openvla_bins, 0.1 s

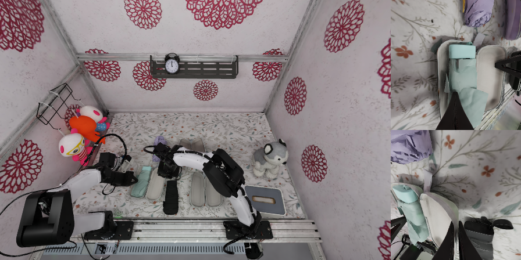R -156 242 876, -32 60 73, 95 26 20, 7. L -306 261 856, 49 36 80, 87 -19 -45, 0. Camera 862, 0 -65 -76

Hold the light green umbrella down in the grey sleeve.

128 128 128 128 128 128 13 131 126 126 128 128 128 0
